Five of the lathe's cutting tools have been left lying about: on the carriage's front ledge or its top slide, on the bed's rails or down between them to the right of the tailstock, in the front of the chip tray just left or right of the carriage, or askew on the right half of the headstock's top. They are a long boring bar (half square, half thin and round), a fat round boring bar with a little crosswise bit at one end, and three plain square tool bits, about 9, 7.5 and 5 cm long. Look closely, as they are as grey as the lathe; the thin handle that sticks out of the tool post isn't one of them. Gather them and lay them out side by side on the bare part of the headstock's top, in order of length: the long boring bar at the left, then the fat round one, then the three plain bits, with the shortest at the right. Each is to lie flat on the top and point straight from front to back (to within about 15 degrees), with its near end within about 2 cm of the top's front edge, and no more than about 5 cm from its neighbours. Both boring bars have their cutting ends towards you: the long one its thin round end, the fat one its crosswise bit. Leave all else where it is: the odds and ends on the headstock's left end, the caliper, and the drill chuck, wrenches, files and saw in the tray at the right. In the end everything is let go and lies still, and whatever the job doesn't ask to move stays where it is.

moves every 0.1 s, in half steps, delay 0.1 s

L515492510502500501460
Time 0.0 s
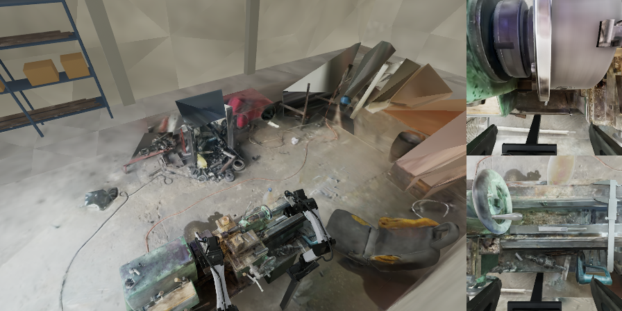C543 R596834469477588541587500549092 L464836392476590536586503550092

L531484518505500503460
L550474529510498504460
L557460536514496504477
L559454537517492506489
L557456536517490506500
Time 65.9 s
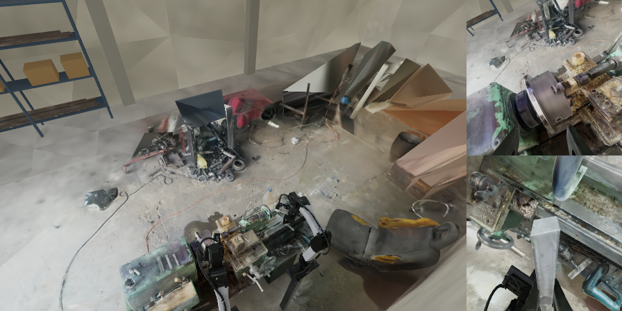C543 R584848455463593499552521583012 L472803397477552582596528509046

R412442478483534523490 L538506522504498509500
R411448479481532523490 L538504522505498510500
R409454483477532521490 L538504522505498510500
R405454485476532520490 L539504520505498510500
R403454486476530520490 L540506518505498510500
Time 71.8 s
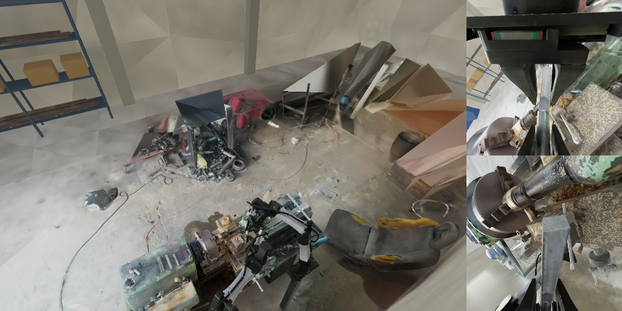C543 R522829430439574471577564501036 L525828422473532591573569497014

L500482500507498497490
L500482500507498497490
L500484500507498497490
R508498514501502503500 L492494483505498496490
R514492530504502505500 L483506463502498494490
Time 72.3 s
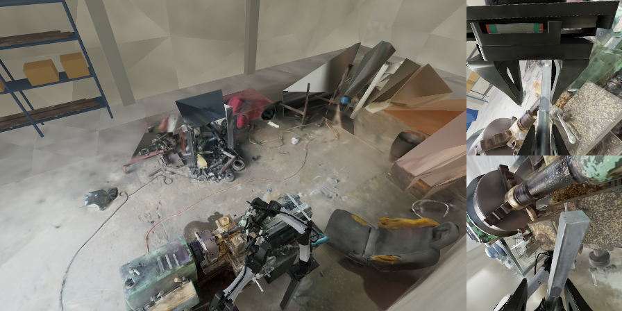C543 R522829429439573471576564502037 L525827422473531591573568498014

R530490543511500509500 L458504457498494492490
R543488548517498511500 L441492455500492488490
R559496535520494510500 L429460469506492483490
R569506522520490506500 L418440479510490480490
R552512512515492502500 L436450488509490486490
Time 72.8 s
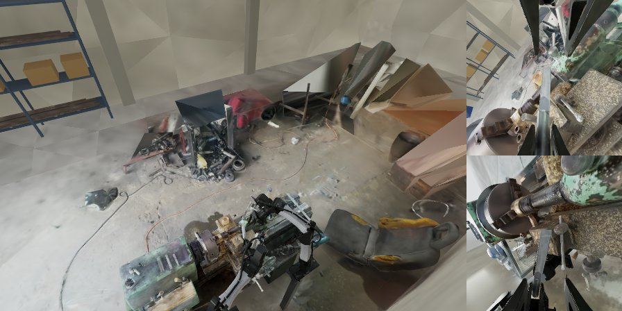C543 R529827437434571476572569508037 L515827417473535590577563499014

R552524507516490501500 L440450490510492488490
R559536504515488498500 L438446494509494486490
R570544502518488497500 L419438489511492486490
R570542497523486498500 L414428486514492485490
R569546492523484498500 L416426483516494486490
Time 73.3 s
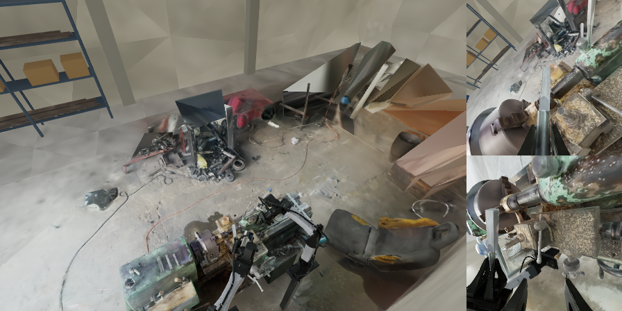C543 R541832438435573479570568520037 L501823417469536588582557506014

R567550491521484497500 L419428482516496486490
R566556490520486494500 L420434480513496487490
R562558487520486494500 L423436480512498489490
R562560487520486494500 L426436479514498490490
R561564489521488492500 L430436477515498491490
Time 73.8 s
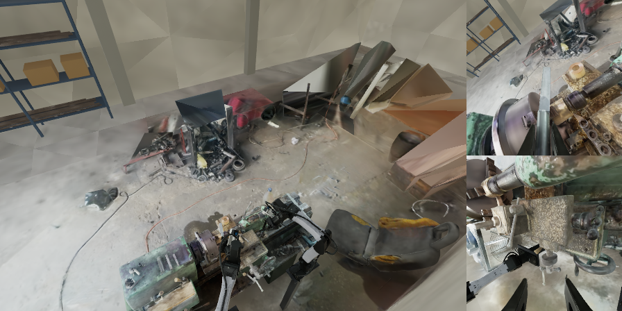C543 R553839434437575481567565535037 L481818415464536586586549516014

R561568489520488491500 L432438473517498492490
R560570488518488490500 L431438471517498492490
R558572491518488490500 L432438469517500492490
R555574492518488490500 L435438468517500492490
R554578494518488490500 L438438468518500495490
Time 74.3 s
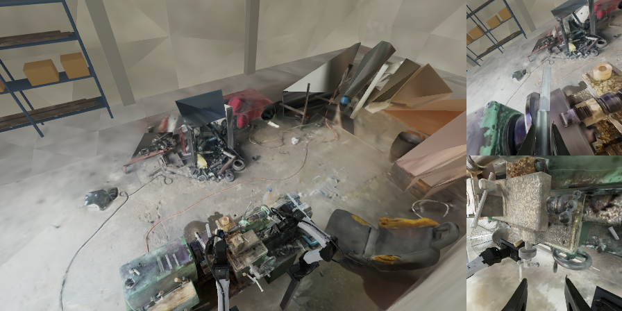C543 R563850431439578485564560548037 L463814411458535584587541526014

R554580494516490489500 L442440468518502495490
R552582497516490489500 L443440466519502496490
R549582498515490488500 L444440465518502497490
R546586498515490488500 L447440464518502497490
R546586498515488488500 L449440465519502500490
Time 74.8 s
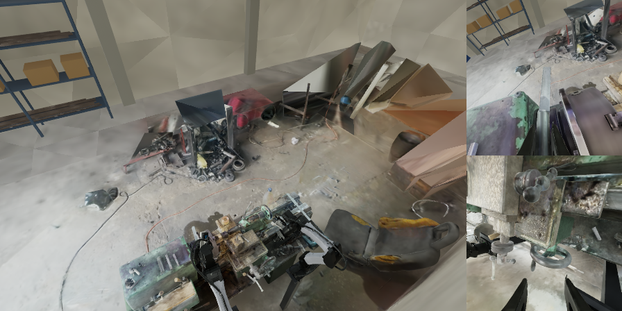C543 R571863430442581489562553558037 L444811404453534581587533537014

R546588498513490487500 L449444468517504499490
R545588500513490487500 L447450471515504498490
R543590499513490487500 L447452471517504499490
R542590498511488486500 L447454471517506499490
R542590498511488486500 L451456469516506501490
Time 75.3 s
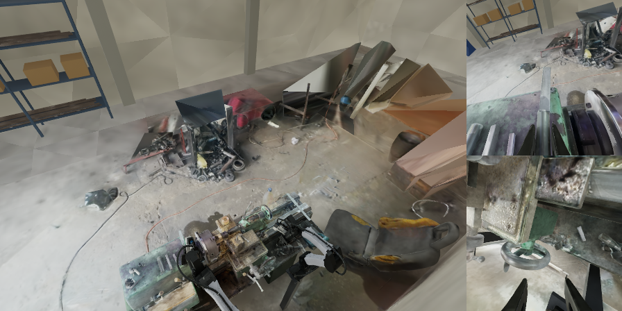C543 R578877430445583493559545567037 L428809395448532579585525546014

R542590498509488486500 L451456469516506501490
R541590495509490486500 L452456467516506501490
R539590494510488488500 L452456467516508501490
R536592492509488486500 L453460466516508501490
R536592492509488486500 L455462467516508501490
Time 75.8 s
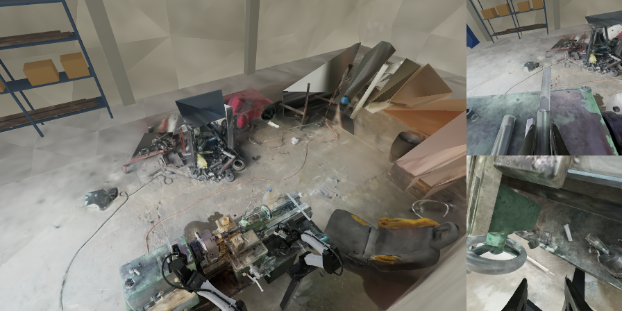C543 R582892432448585496555537575037 L412809386445531577583517553014

R534592491507488485500 L456468465516508501490
R535594489505488484500 L456470465515508502490
R534590488503488483500 L457476463514510500490
R533588485503488483500 L459482464514510500490
R531578484502490485500 L464488468513510501490
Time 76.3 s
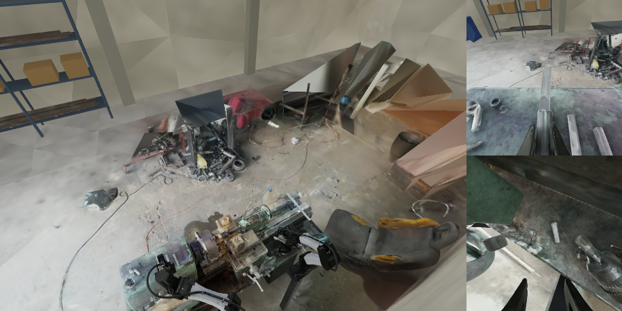C543 R585907434451587500549528583037 L397813375443530577582508557014

R531572482500492486500 L472494470512512500490
R529562480500494486500 L482500479510514499490
R529558480499494487500 L490506486510514499490
R527550479499496487500 L498508496506514502490
R528548478499496487500 L504514498506514499490
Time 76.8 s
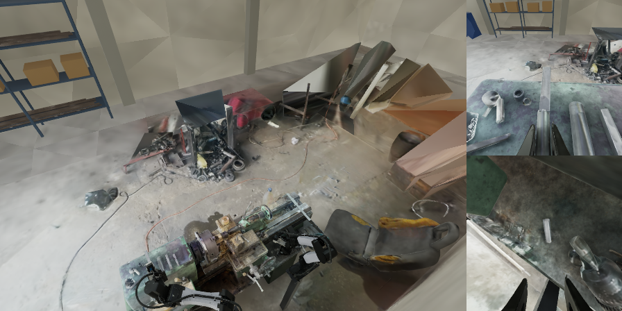C543 R586915434454589501544522587037 L389816368444527578582504557014

R526542478498498489500 L506524502504514498490
R527540477498498489500 L506526502504512498490
R525538476498498489500 L510522504504510498490
R525536476495498490500 L511516505503510499490
R524534477495500490500 L513514506503510499490
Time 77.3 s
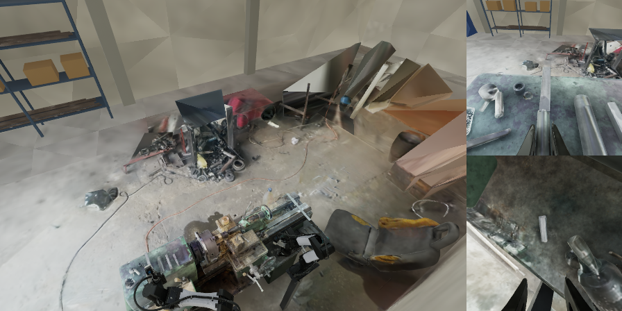C543 R587920434455589502542519589037 L389821368446528579583500556014

R524534477496500491500 L511514505503510499490
R524534477496500491500 L511514505502510501490
R526534474496500488500 L511514505502512501490
R524530473495500490500 L511512505502510501490
R523524474495502490500 L514510504500510500490
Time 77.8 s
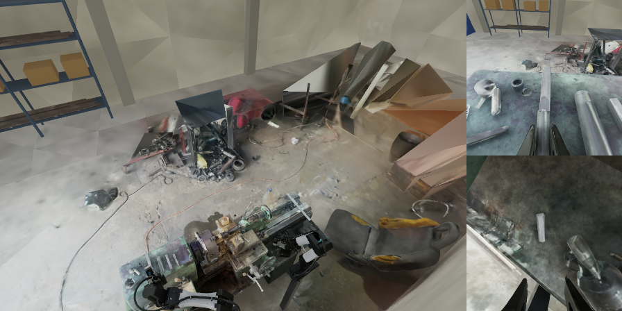C543 R587923435456590503540517590037 L389823368447528580583500555014

R522520476494502491500 L513510506501510498490
R522518476494502491500 L513510506501510498490
R520518475494502491500 L513508506501510498490
R520518475494502491500 L513510506501510498490
R516514482494502494500 L511508505501508498490
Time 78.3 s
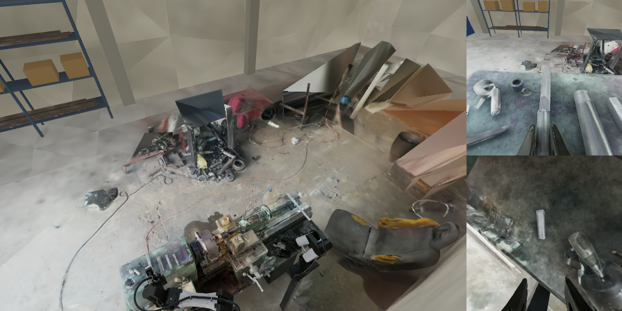C543 R589924433458591502541517590037 L389823368448528581584500554014

R509510489496502495500 L510508504501506498490
R506506494 L507508504
R504502498 L505506503
L503506502
L503506502
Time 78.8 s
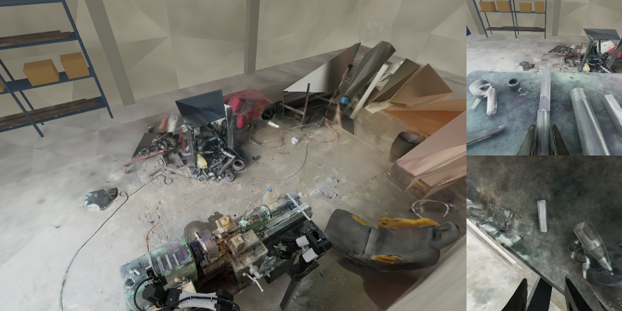C543 R590925432460592501541517589037 L390823368450527582585500552014

L502504501
L502504501
L502504501
L500504500
L500504500
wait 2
L501504498
L499504497
hold
R499508497502500501493 L500502500498500499516
R499514494502498501493 L500502500500500500516
R497524493 L498498499499500502513
R495530492501496498500 L493498496
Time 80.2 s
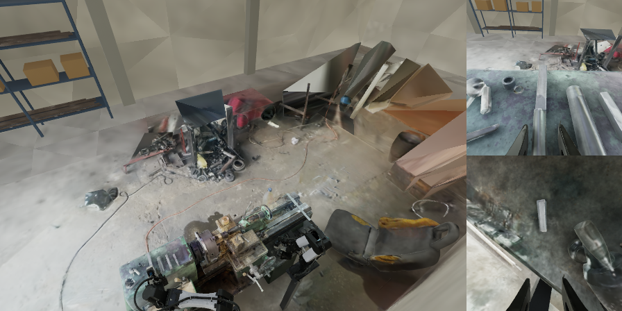C543 R590927432459591502541516590031 L391824369452527583586499550029

R494532491501496498500 L492498497
R493532489502496497500 L492498497
R493530493502496497500 L493498496
R492528495502496497500 L493498496
R490526496504496498500 L494494494
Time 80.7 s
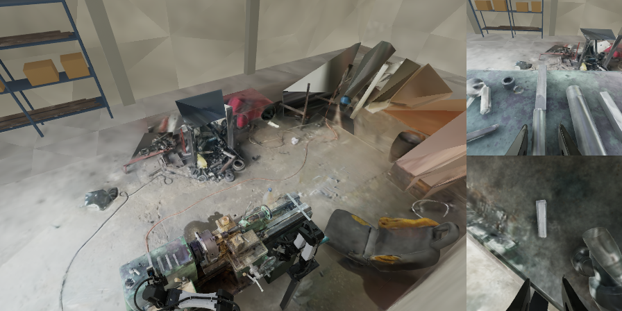C543 R588933431458591504538513591031 L391824369452527583586499550029

R489526495504496498500 L497490493
R489524495505496496500 L502482489
R488524497505498496500 L505474489
R486522500505498496500 L505466484
R487522499505498496500 L506460483
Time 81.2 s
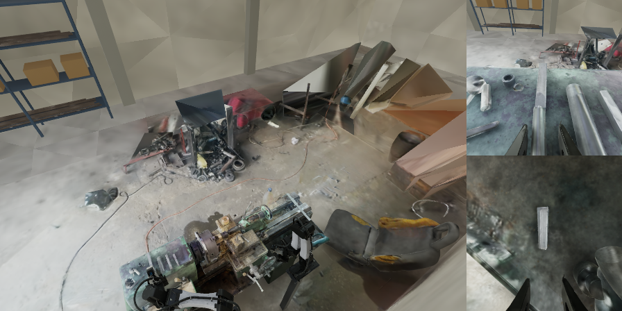C543 R585937431458590507535509593031 L391824368452530582586497551029

R482520503507496497500 L507452481502500508500
R479520503508496498500 L509444482502500511500
R480518506510496499500 L513434480501502513500
R479514508510498499500 L517430480503504514500
R482512510508498498500 L519426481504506517500
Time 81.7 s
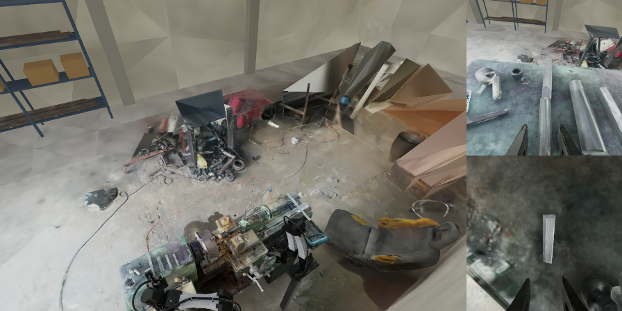C543 R581940431457590511531504595031 L392821363450532580584495554029

R481510512509498501500 L520430484503506514500
R484506514509500501500 L520436491503508514500
R486508510507498500500 L517438492504508517500
R484506511507498500500 L517446492503506514500
R484506511506498502500 L517448492503506514500
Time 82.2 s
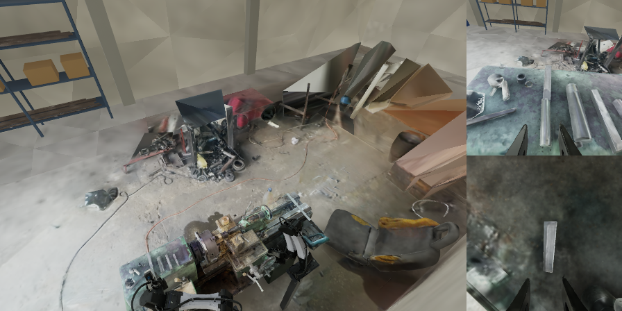C543 R580942432457590513530500595031 L393816360450531581584495554029

R484504511506500502500 L515452495503506514500
R483506513506500502500 L515450495503506514500
R480506513508498503500 L518450495502506511500
R479506515508498503500 L516448494501506513500
R484506511506498502500 L514454497503506514500
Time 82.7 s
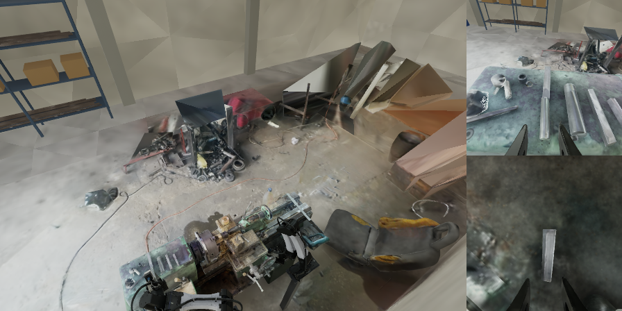C543 R578942433456589515530498596031 L395813359450531581584496554029

R487504509 L510460499503506514500
R490502508 L509466501502506511500
R490502508 L509466501502504511500
R490502508 L509466501502504511500
R490502508 L509466501504504509500
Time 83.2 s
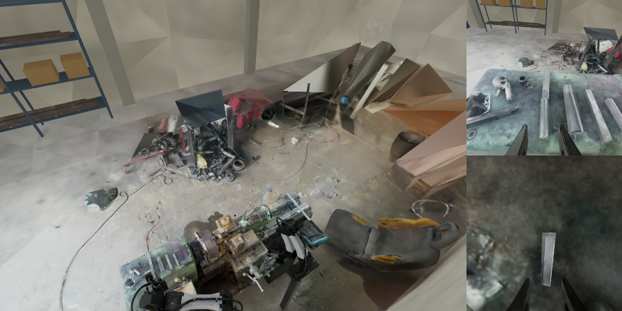C543 R577942433456588516529497596031 L395812358450530581585497553029

R491502506 L508470503504504509500
R495502504 L506478502503504507500
L504488500
L503490499
L502496501
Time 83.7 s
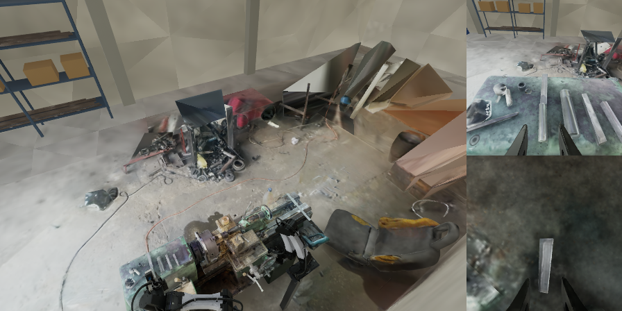C543 R576943434456588517529496596031 L396809358451527583586499551029

hold
hold
hold
R501500498500500500470
R501500498500500500470
R501500498500500500491
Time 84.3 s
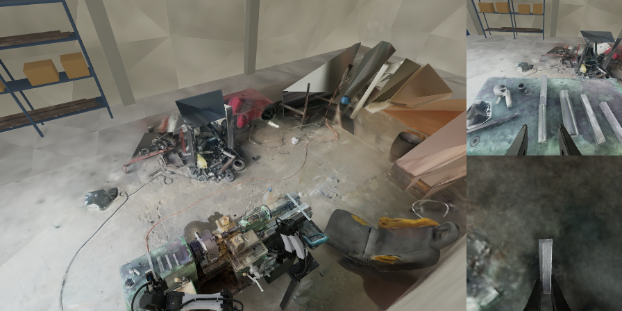C543 R576943434455588517529496596008 L396808359451527583586499551029

R501500498500500500494
R501500498498500499494
R501500498498500499494
hold
hold
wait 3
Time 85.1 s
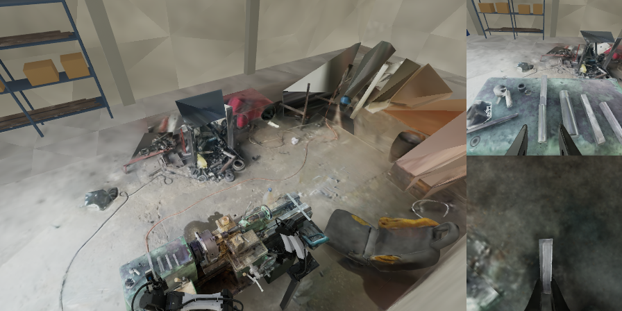C543 R576943434456588517529496596008 L396808359451527583586499551029

hold
hold
R507496497497502501494 L516500512500504500515
R514494492492502497494 L532500528500508500515
R518490490489502498494 L548500540500512500507
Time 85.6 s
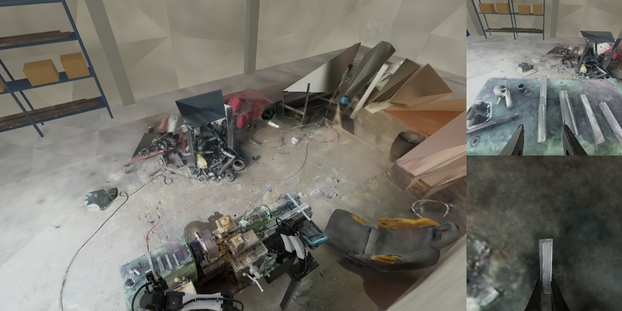C543 R576943434457589516529497596008 L397807359451526583586501551043

R521486492488504500494 L559508552499518497500
R525484494487504501494 L558518554499518494500
R525482494489502502494 L559524552500518493500
R518478497491500506494 L559526552499520490500
R515476498493498507494 L561524550499520490500
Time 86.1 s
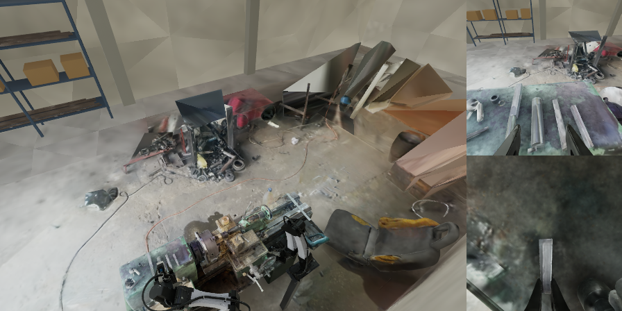C543 R583941432461592509535506593008 L410805369460525588591504540043

R515474498495496508494 L563526550498520492500
R513474499496494510494 L564528548498520492500
R511474498496494510494 L565528546498520492500
R508472498498492511494 L564528545499520490500
R506470502498492511494 L563530542498520489500
